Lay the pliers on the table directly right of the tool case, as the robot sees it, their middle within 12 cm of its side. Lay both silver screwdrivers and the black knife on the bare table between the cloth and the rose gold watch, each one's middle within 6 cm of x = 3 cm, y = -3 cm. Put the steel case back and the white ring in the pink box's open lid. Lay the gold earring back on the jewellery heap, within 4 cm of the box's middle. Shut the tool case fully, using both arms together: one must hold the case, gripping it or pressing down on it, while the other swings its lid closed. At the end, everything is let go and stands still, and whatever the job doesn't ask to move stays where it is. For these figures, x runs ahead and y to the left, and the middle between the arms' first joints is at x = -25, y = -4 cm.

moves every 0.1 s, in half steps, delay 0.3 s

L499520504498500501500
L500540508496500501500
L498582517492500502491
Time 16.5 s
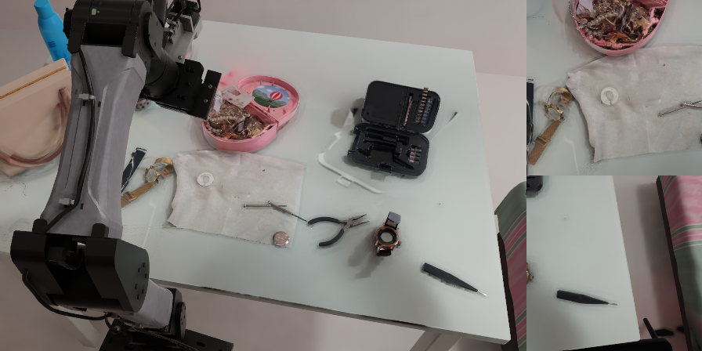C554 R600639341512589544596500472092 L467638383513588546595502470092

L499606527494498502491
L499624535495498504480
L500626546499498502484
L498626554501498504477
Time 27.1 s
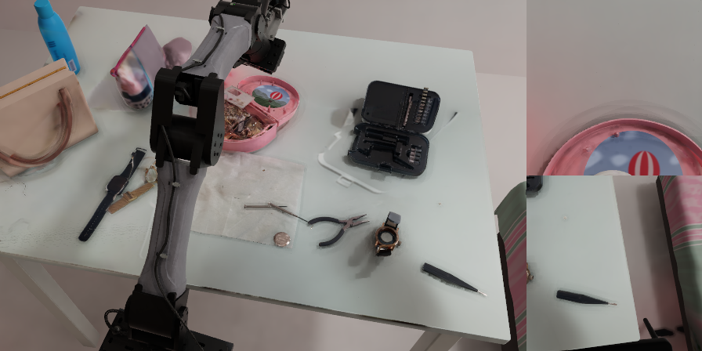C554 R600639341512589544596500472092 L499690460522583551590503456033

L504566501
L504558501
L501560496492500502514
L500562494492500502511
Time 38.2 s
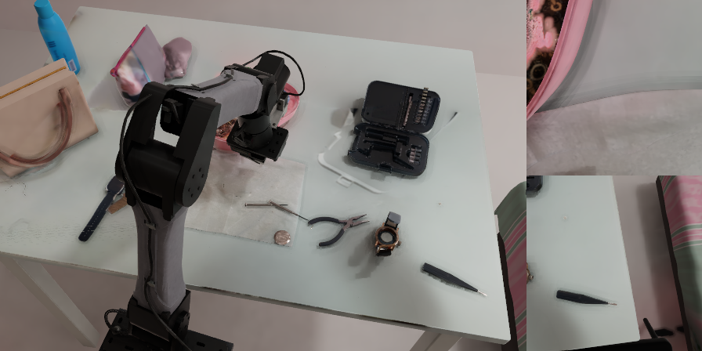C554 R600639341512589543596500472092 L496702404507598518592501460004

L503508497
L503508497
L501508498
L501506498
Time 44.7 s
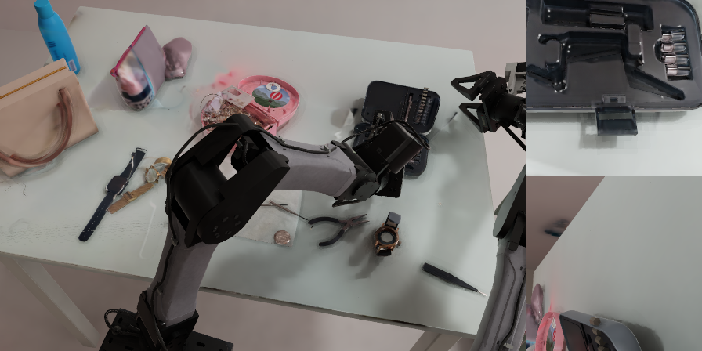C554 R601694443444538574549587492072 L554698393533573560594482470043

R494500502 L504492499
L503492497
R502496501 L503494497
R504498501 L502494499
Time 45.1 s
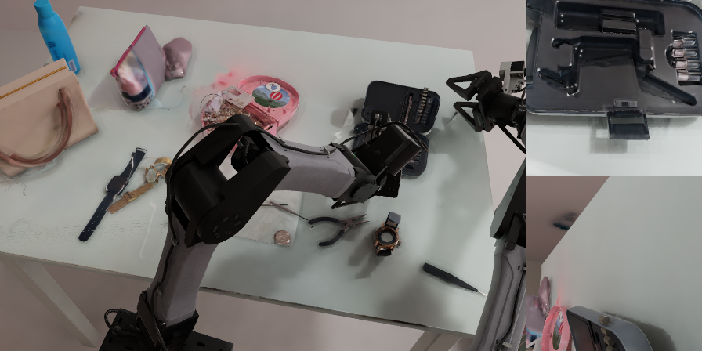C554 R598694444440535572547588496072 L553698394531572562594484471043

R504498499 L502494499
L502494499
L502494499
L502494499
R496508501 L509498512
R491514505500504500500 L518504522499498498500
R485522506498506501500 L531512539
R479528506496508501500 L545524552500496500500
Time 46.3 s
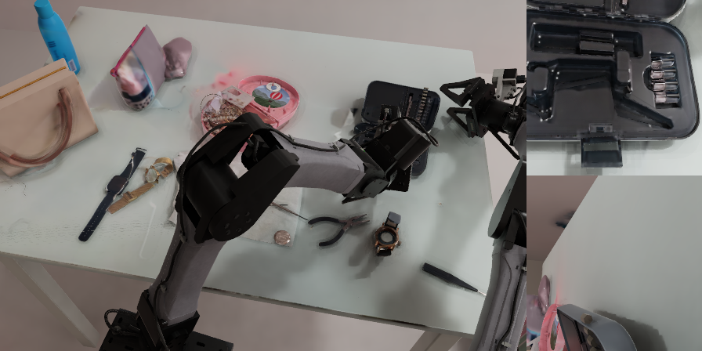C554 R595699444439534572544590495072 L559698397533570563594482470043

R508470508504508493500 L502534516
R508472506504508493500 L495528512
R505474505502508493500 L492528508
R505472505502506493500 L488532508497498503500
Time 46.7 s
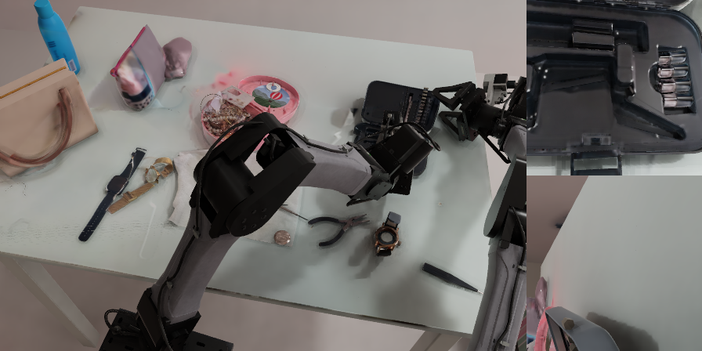C554 R593702445440534573544590494071 L560703399532571563594483471043

R504470505503506495500 L488532508495498505500
R503472503503504495500 L488532508495498505500
R501478502 L488532508495498505495
R499488502 L488530508495498505495
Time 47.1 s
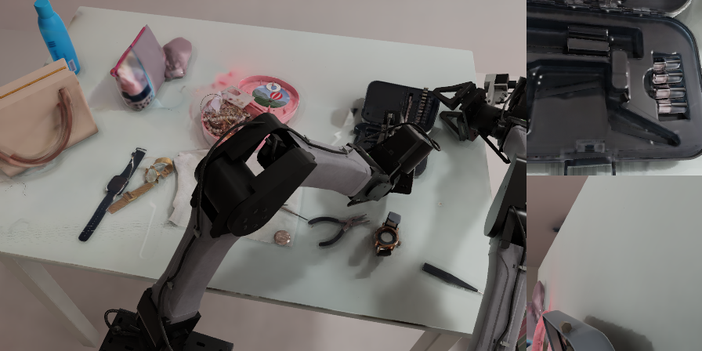C554 R594702445442535574545589493071 L561703400534569564594482471043

L489530505495498505492
R499508498 L490530503495498505492
R499508498 L492528500495500505492
R499508498 L495520497495500504492
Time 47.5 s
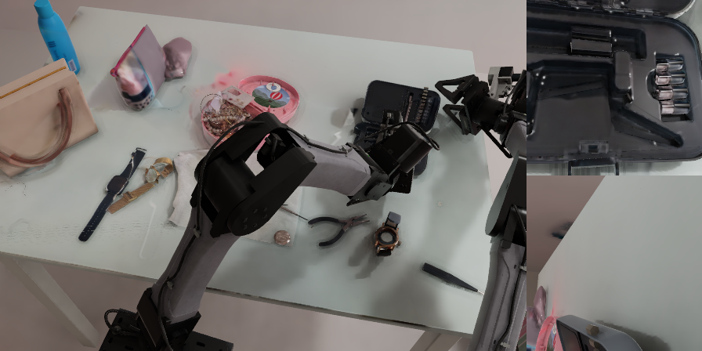C554 R594698446444534576547588494071 L561703400533569564594481471037

R499506498 L497510497497500503492
R499508498 L501496496498502501492
R499506498 L503492495498502501492
R499506498 L501492496500502500492
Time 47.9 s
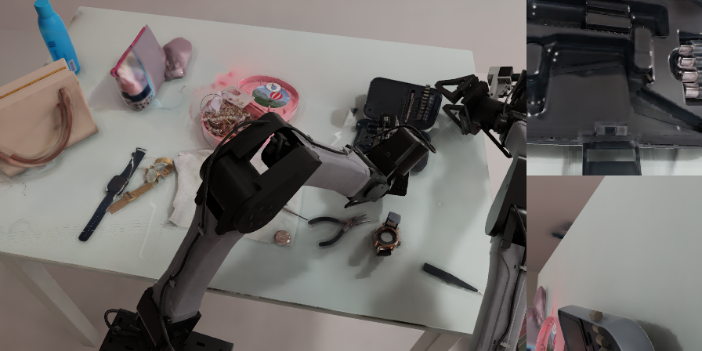C554 R594698446444534576547588494071 L559707401531571563595483473026

R499506498 L501492496500500500492
R499506498 L499492496500500500493
R499504498 L499492498500500500495
R499504498 L499492498500500500495
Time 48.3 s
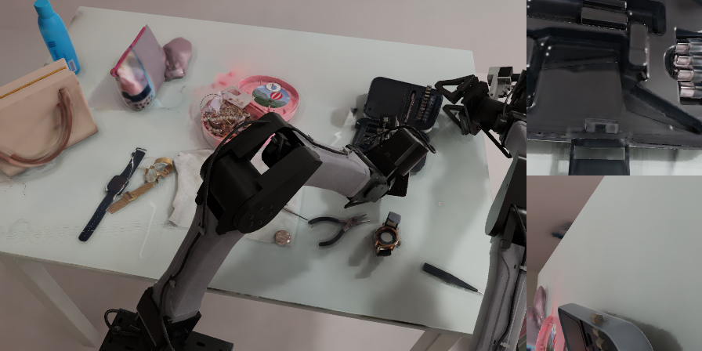C554 R594698446444535575547588494071 L560708401531571563595483472014

L502490499501500498495
L504488501
L504488501
L504488501
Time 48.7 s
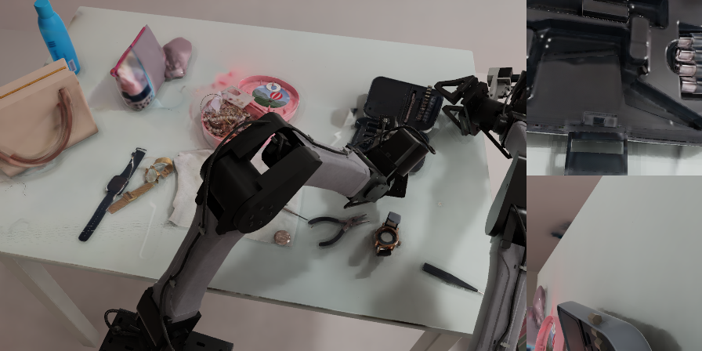C554 R594698446444535575546588494071 L559708400530572562595484472001

L504488501
L504488501
L504488501
L504488501
L504490501
L502494501
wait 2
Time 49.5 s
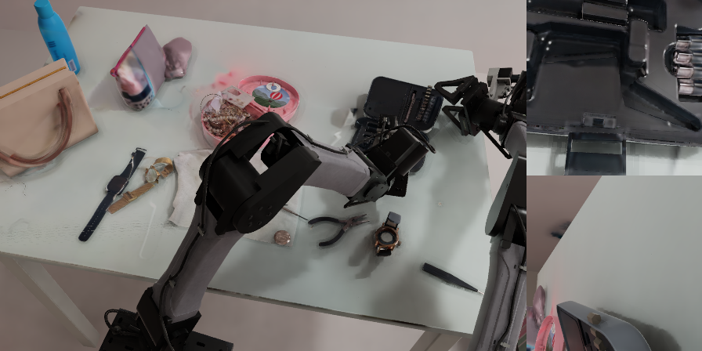C554 R594698445444535575546588494071 L559707400531572562595483472000

hold
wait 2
L495500497500504500529
L488502493500506500529
L484500494501512502535
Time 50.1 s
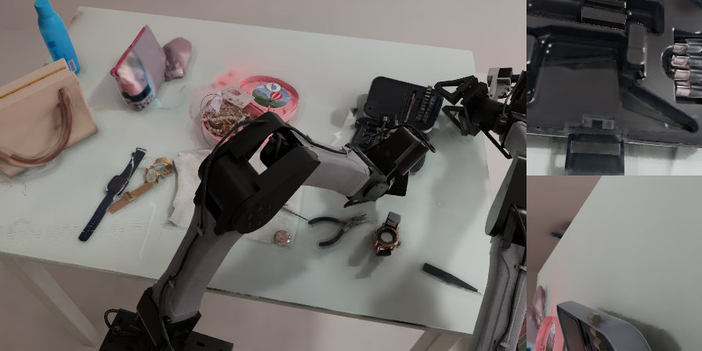C554 R594698445444535575546588494071 L559707400531572563595483472000

L484496500500516500518
L490494509502514499509
L494494510502510499500
L502496508502508499500
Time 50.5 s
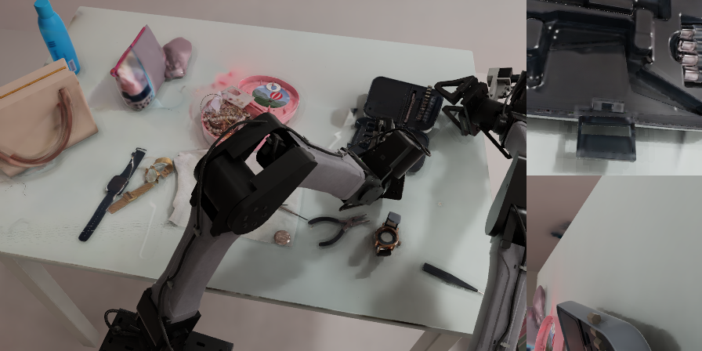C554 R594698445444535575547588494071 L557708399532572561594483471041

L503498503501506502500
hold
hold
hold
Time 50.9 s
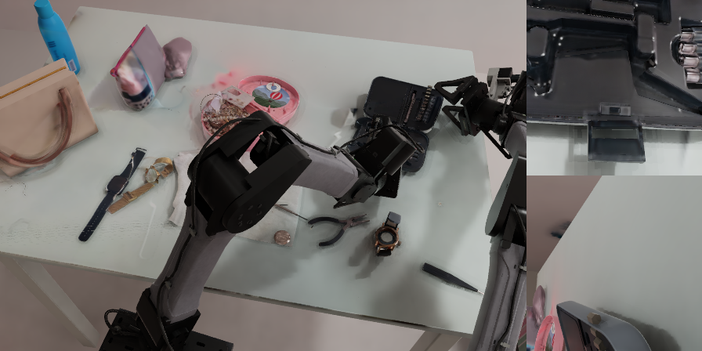C554 R594698445444535575547588494071 L556707400535571561593482468045

hold
hold
hold
hold
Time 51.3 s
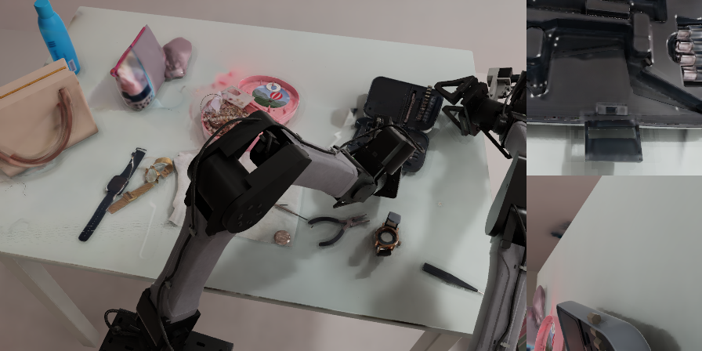C554 R594698445444535575547588494071 L556707400535572560593483466045

hold
L504498507
L506498515
L510498520
L508506523499502502500
L505518517497502505500
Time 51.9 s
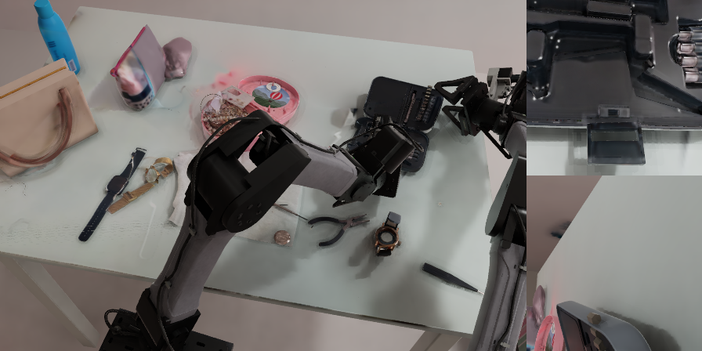C554 R594698445444535575547588494071 L556706400536571560592483466045

L502532514494502508500
L498542507492502510500
L496548499492502510500
L494552493491502511500
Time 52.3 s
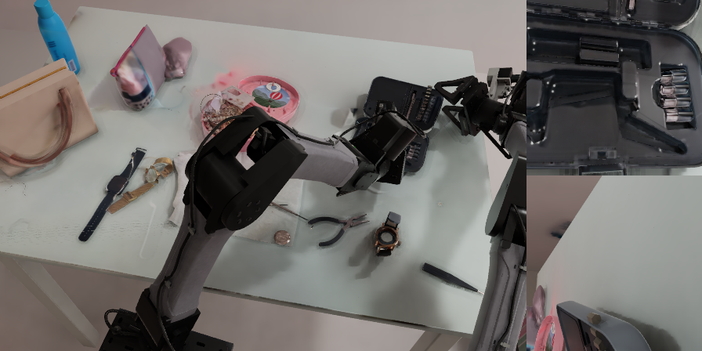C554 R594698445444535575547588494071 L559701405538568563592480465045

L494552493491502511500
L494552493491500511495
L492552494491500511495
L492544494492500510492
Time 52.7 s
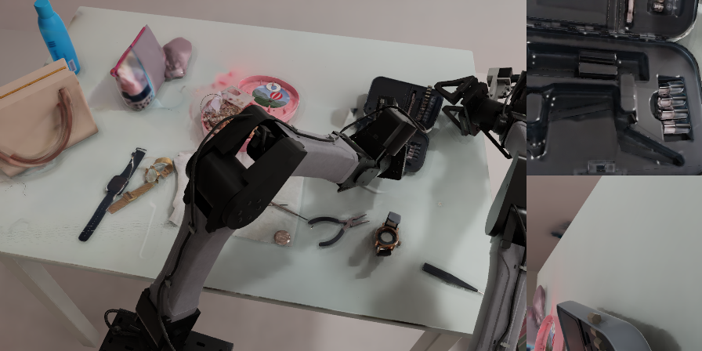C554 R594698445444535575547588494071 L559700406539567563591480465045

L495526495495500505492
L499506498499500502492
L502498501502500499492
L502498501502500499492
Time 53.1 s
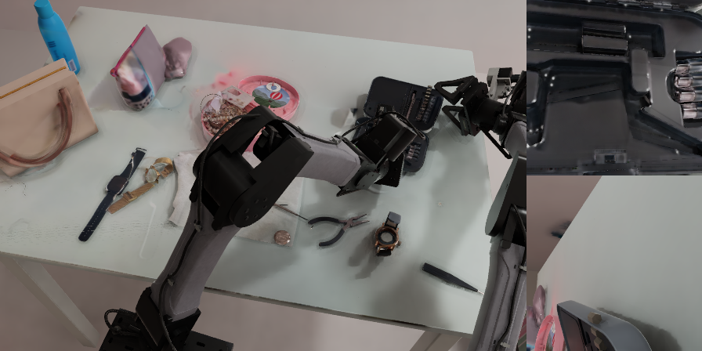C554 R594698445444535575547588494071 L558706405536571560592483465037

L501498502502500499492
L501498502502500499492
L501498502502500499495
L501498502502500499495
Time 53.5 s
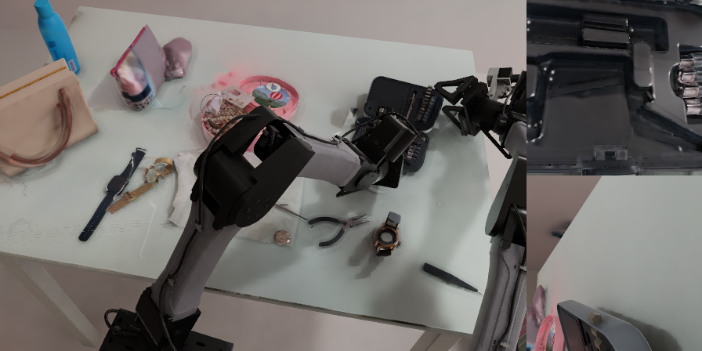C554 R594698445444535575547588494071 L558707405536572560592483465028

L501498502502500499506
hold
hold
hold
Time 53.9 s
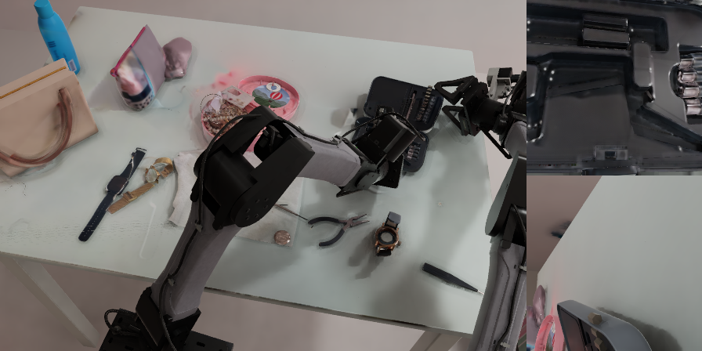C554 R594698445444535575547588494071 L558707405536572560592483465028

L503498495502496499500
L505498488500494500500
L510498483500490500500
L507498481500486500500
L508498477500486500500
L510498475500486500500
L507500481500488500500
L505498486500490500500
L502498491500492500500
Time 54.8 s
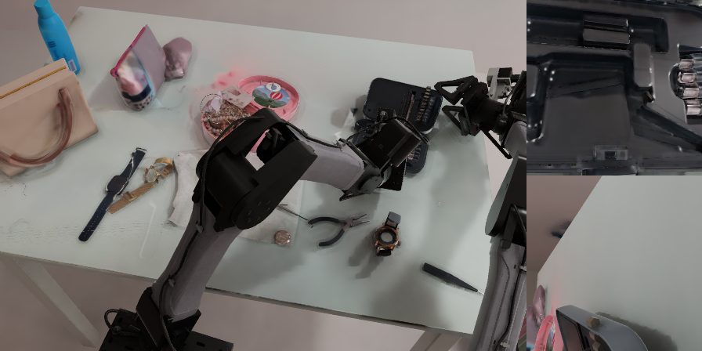C554 R594698445444535575547588494071 L559707403534571561593483468028

L500498494
L500498494
L500498494
L501498496
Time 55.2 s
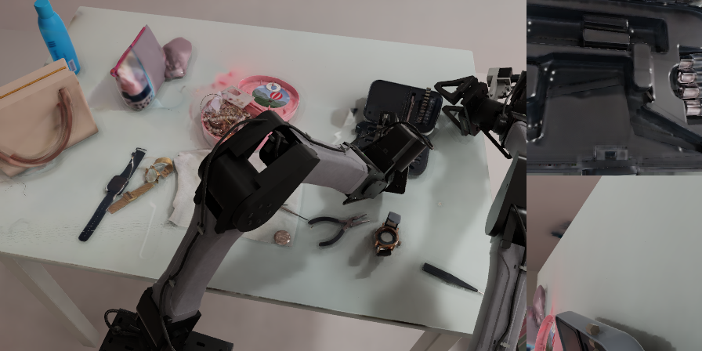C554 R594698445444535575547588494071 L560707402533571562594483470028

hold
hold
hold
hold
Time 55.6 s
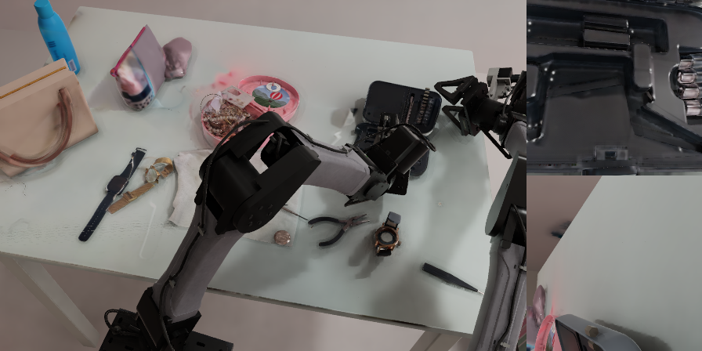C554 R594698445444535575547588494071 L560707401531571563594483472028

hold
R485502506
R470502510
R456502514
R447500519501500502500
R462492521
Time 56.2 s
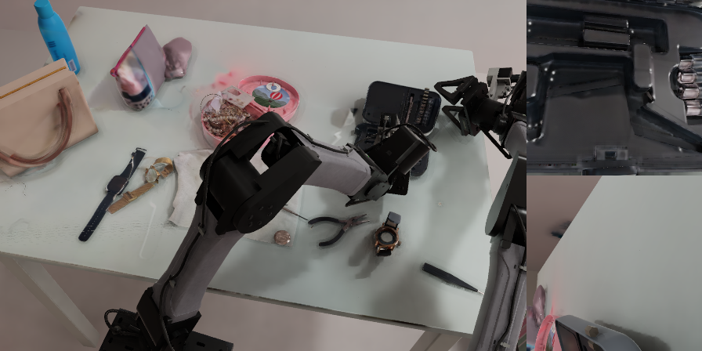C554 R593699445444535575546588494071 L560707401531571563595483472028

R484486519504504499500
R503488510512498491500
R505488503519490485500
R503478495531480475495
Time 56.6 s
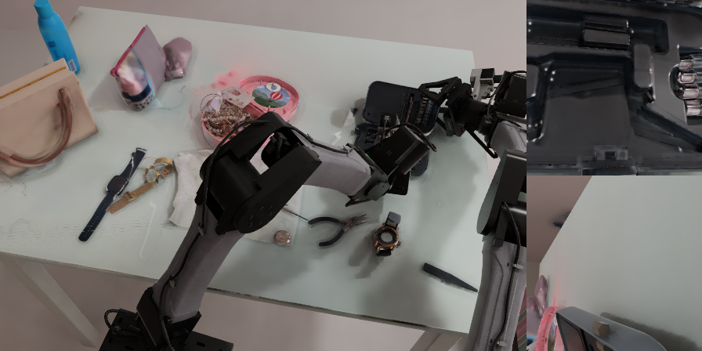C554 R585700446441535573545589495071 L560707401531571563595483473028

R499470488538470471495
R496462478544460465492
R498456471550456464492
R499450467555452460492
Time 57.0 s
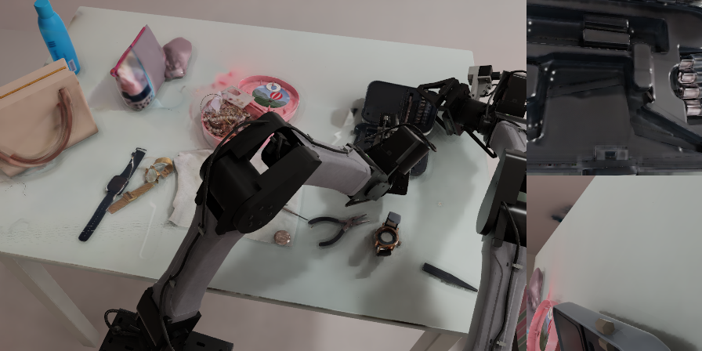C554 R585700446439534572551586503068 L559707401530571563595483473028

R498450461559450459492
R492452456563450458492
R488456449564450460492
R486464442562452460492
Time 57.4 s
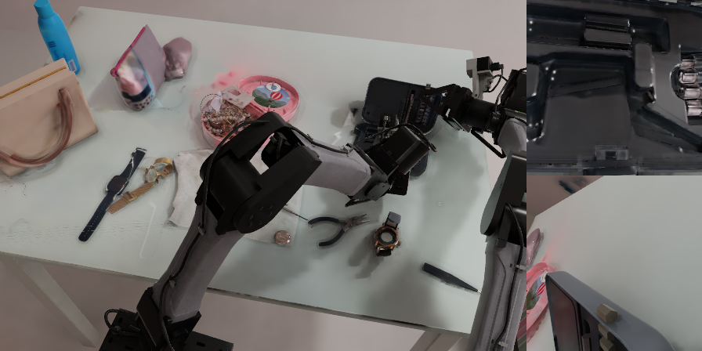C554 R585696442431531565562571532056 L559707401530572563595484473028

R483460436562454462492
R485464429560456463492
R488462425559460465495
R488464426557464466500
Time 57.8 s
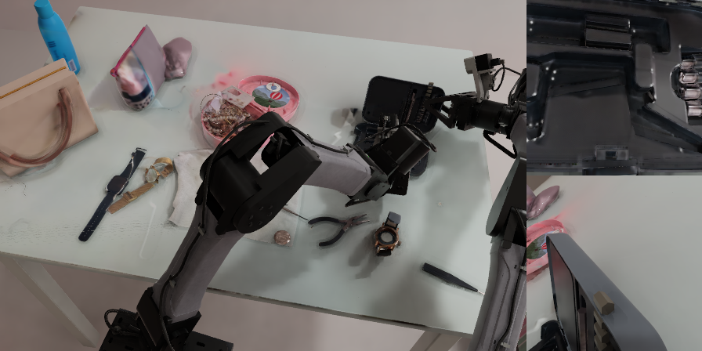C554 R585693436424529558564543564044 L559707401530572563595484473028

R489470428553470467500
R488482433547474468500
R486492440541480468500
R486500450537484469507
